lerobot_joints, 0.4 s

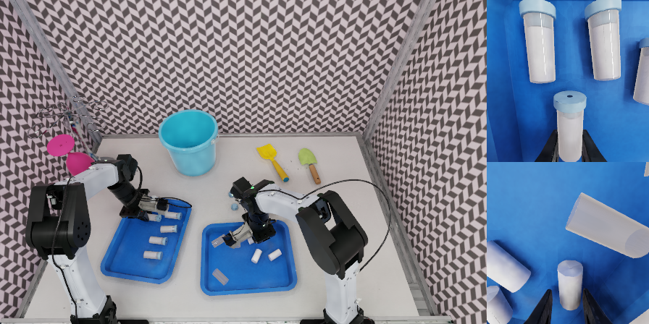R joints 37 110 73 -53 1 -80, 273 -101 20, -1 -2 -100, 89 46 -2, 31. L joints 1 112 77 -57 12 100, 344 276 29, -6 -22 -97, -99 15 2, 22. Camera -124 -63 881, 64 1 -77, 0 -100 -1
{"right_j1.pos": 37.1, "right_j2.pos": 110.4, "right_j3.pos": 72.7, "right_j4.pos": -52.6, "right_j5.pos": 1.0, "right_j6.pos": -80.1, "right_grip.pos": 33, "left_j1.pos": 1.5, "left_j2.pos": 112.2, "left_j3.pos": 76.7, "left_j4.pos": -56.8, "left_j5.pos": 12.1, "left_j6.pos": 99.7, "left_grip.pos": 24}

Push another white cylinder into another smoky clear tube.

{"right_j1.pos": 37.1, "right_j2.pos": 110.8, "right_j3.pos": 71.7, "right_j4.pos": -50.5, "right_j5.pos": 1.0, "right_j6.pos": -80.1, "right_grip.pos": 32, "left_j1.pos": 1.6, "left_j2.pos": 112.3, "left_j3.pos": 74.2, "left_j4.pos": -53.6, "left_j5.pos": 12.1, "left_j6.pos": 100.1, "left_grip.pos": 19}
